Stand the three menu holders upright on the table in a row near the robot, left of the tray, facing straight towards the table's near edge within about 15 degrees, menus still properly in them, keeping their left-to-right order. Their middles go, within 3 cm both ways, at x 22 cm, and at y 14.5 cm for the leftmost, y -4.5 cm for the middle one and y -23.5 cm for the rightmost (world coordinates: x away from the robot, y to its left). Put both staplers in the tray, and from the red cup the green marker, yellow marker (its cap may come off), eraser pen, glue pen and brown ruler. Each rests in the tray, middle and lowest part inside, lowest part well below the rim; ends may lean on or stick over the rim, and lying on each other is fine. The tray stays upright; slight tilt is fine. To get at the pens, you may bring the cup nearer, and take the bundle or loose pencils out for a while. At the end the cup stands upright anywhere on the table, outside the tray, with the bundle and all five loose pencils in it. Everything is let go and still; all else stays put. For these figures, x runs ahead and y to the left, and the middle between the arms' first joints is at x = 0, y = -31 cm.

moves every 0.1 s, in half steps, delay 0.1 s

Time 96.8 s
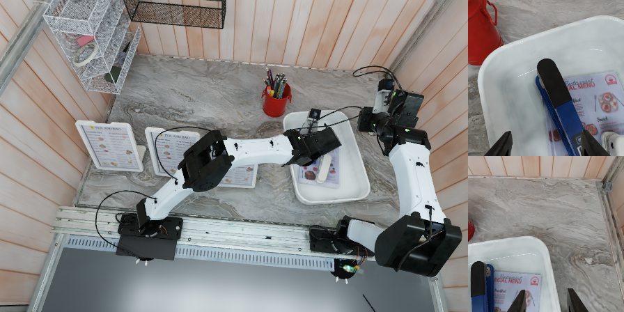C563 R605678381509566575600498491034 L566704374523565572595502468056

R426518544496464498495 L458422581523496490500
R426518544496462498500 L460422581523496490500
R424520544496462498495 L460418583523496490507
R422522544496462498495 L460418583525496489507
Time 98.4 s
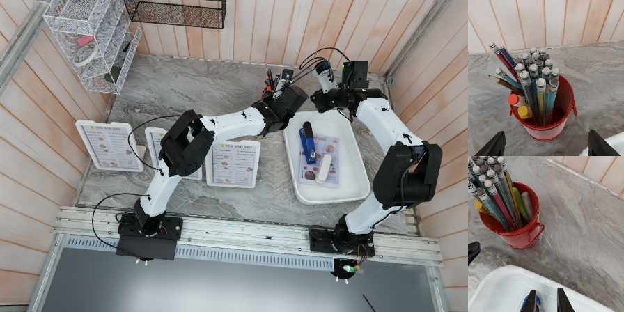C563 R571690406470572562589497546015 L547691407515546588598507480067

R465520496492484501500 L497450508509502493500
R465520496492484501500 L497450508507502491500
R467520493492484503500 L497456506507500491500
R469518495492486503500 L498470504505500493500
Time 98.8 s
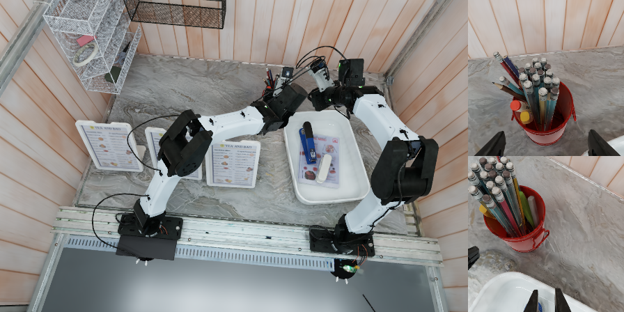C563 R568691407468573560587497550014 L546686408516543589598505480067

R475516491492488503500 L502488502
R479514488492490503500 L504502500
R480514486492490501500 L502508500
R482512486492492501500 L502508500
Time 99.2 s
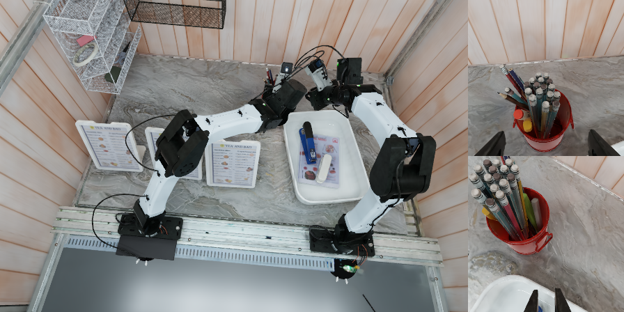C563 R567691408466573560586497552014 L546684408517541590598504480067

R482514486492492501500 L502508500
R482514486492492503500 L502508500
R485514488492494503500 L502508500
R491510491494496503500 L502508500
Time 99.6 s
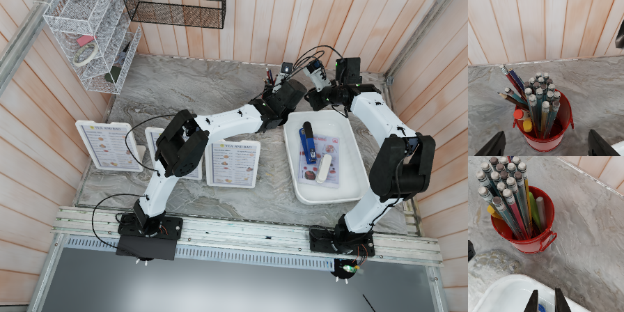C563 R566692407465574557584499554014 L546684408517541590598504480067

R495504494 L502506500
L502506500
L502506500
L502506500
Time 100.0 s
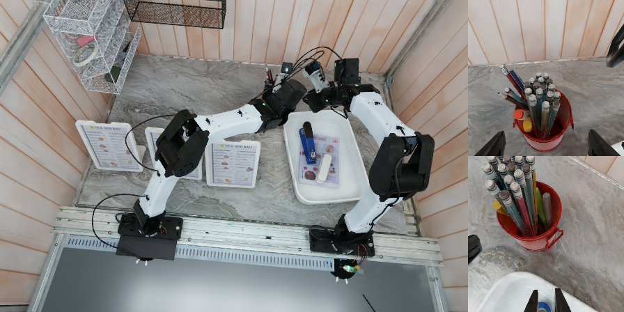C563 R565693406463575556584500555014 L546684408517541590598504480067

L502506500
L500506500
L500506500
L500506500
L502506500
L502506500
L500506500
L500506500
L500506500
L502506500
L500504500
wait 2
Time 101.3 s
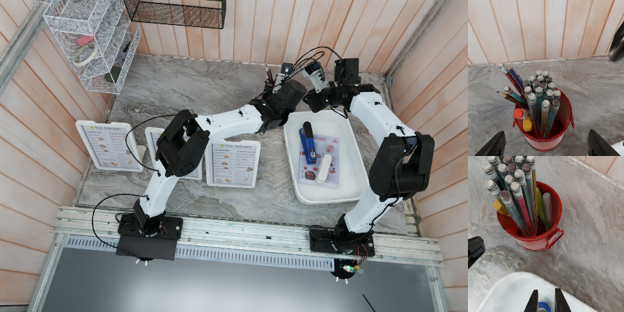C563 R565693406463575556584500555014 L546685408516542589598504480067

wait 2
L500516522
L499534544
L503540564
L508534574
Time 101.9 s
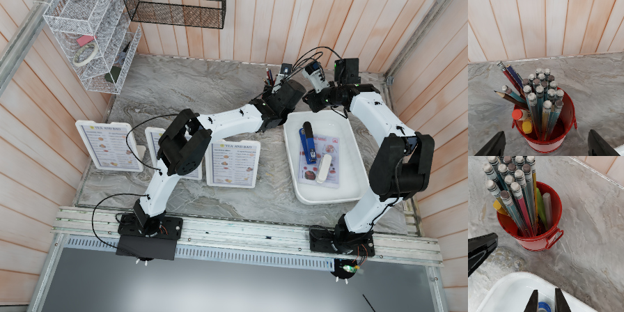C563 R565693406463575556584500555014 L545691413515544589598505481067

L515514567
L522498556506504495500
L518488534506504495500
L514484517506504495500
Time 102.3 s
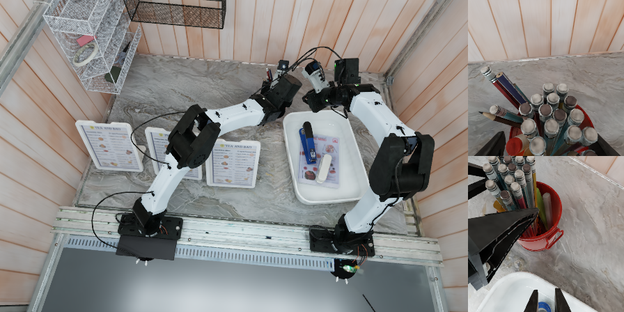C563 R565693406463575556584500555014 L547695422515544589598505481067

L507488505
L506488503
L505486506504502498460
L505488506504500498460
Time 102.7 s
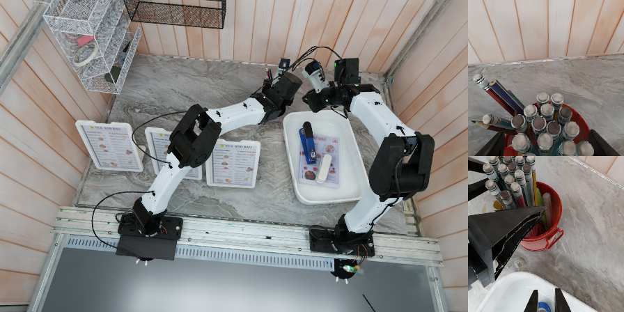C563 R565693406463575556584500555014 L547695422516544588598505480058

L504488504504500498460
L502488504504500498468
L502488504504500498469
L502488504504500498469
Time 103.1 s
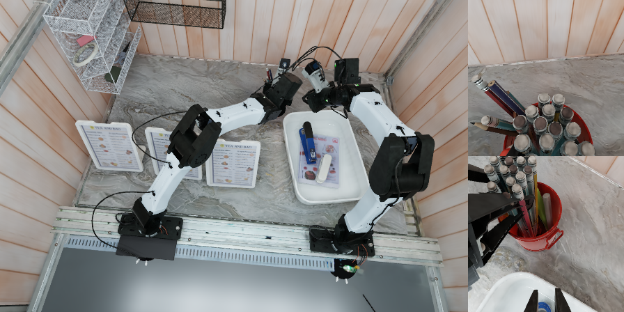C563 R565693406463575556584500555014 L547695422516544588598505480031

L498464504
L496440504
L492412505
L488396501
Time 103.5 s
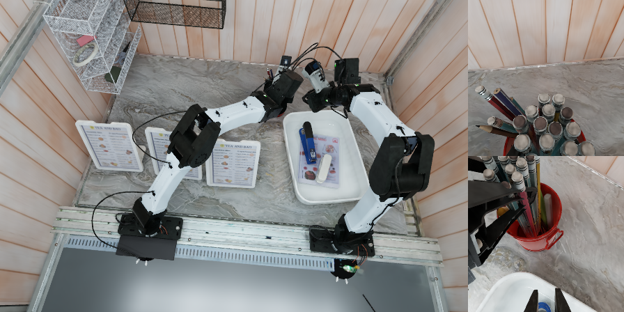C563 R565693406463575556584500555014 L548689423517542589598504479031

L485382495
L483372492
L482364484502498502490
L480374478504498504490
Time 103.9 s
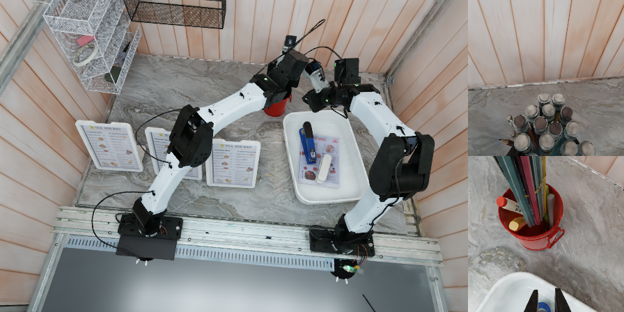C563 R565693406463575556584500555014 L549665424519537591598499479031

L479412472503498510490
L477432472503496514490
L486470477499498514490
L492500481497498514490
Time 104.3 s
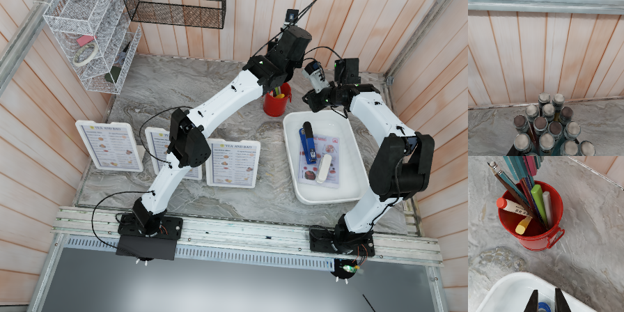C563 R565693406463575556584500555014 L546647422520531593598499480031

L497522486493498513490
L497526490493498513490
L497524492495498511490
L497516492497498508490
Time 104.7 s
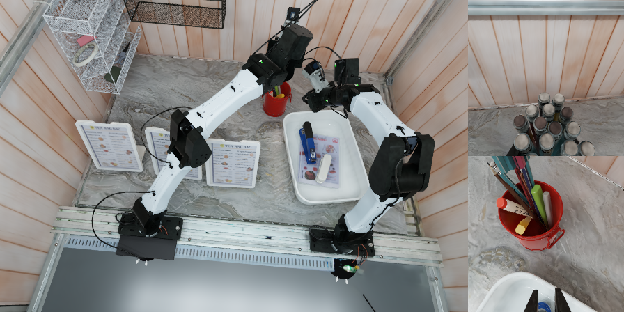C563 R565693406463575556584500555014 L546648422519533593598502480031

L497508492
L497508494
L498506496
L496502498
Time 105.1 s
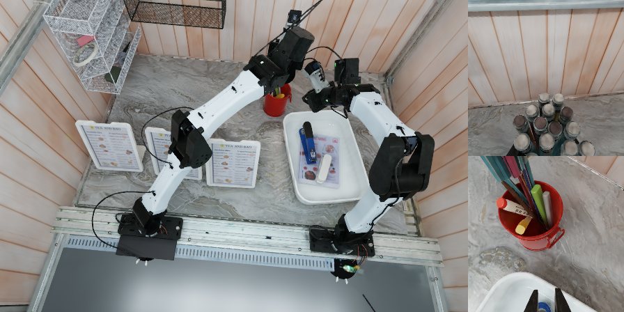C563 R565693406463575556584500555014 L546650421517534592598504480031

L496496498
L498496500
L498492500
L498488498
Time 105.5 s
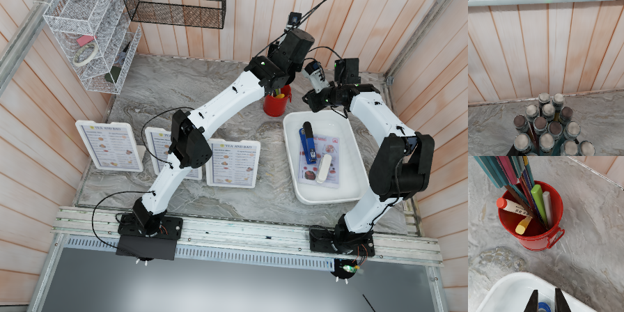C563 R565693406463575556584500555014 L546652421516535592598505480031

L498488500
L498488498
L498488498
L498488498
L498488500
L498486500
L498486498
L498486498
L498488500
L498488500
L500492500
L500494500
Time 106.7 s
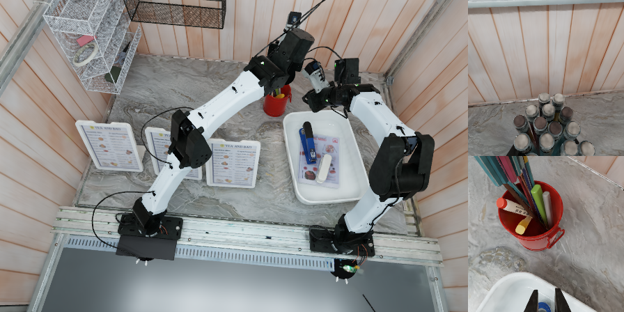C563 R565693406463575556584500555014 L546651421517535592598505480031

L500496500
L500496500
R481504512500504504507 L472506499500504498490
R460508522499510508507 L443516498500508500490
R451510527497512510500 L435518495500510500490
R449516531495514511506 L430502503505512493490
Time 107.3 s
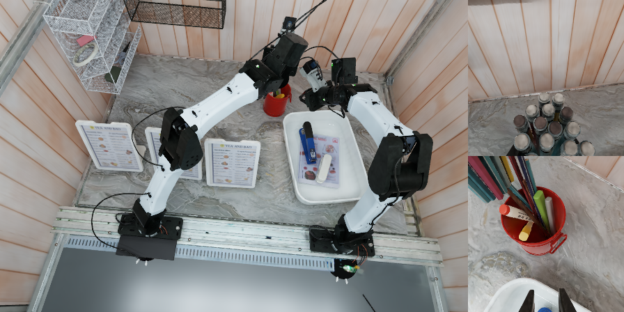C563 R562693407463574557584501554020 L540654419517538591597507479031

R457516531495516511506 L436504507507516489490
R461516532497516510500 L440520500503518494490
R467514528497514510500 L442526500504520496490
R470512525497514508500 L442524500504520496490
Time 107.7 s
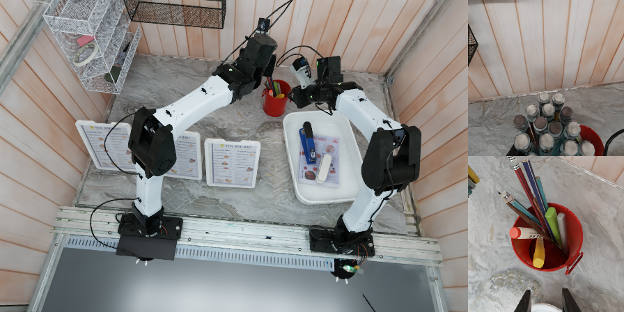C563 R553695412463573558587506549026 L523656419521536591597505475031

R476510523497512508500 L443526498504522496490
R484508518499510506500 L441524498504522496490
R493510511498506504500 L441524498504522496490
R499510506 L443526496502522496490
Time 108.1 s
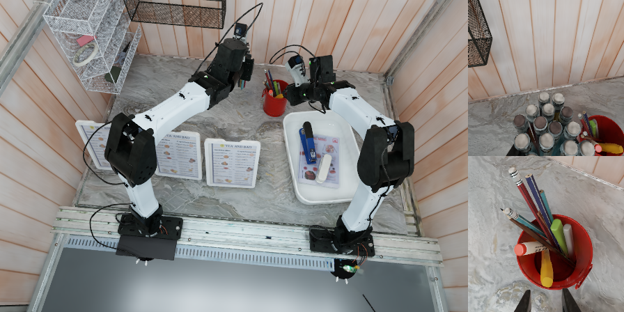C563 R550695414463572559589509545026 L509659418526535590595505470031

R501510506 L443528496502524498490
R500512504 L443530494502524498490
R500512504 L445532494502524498490
R500510504 L447532491500526498490
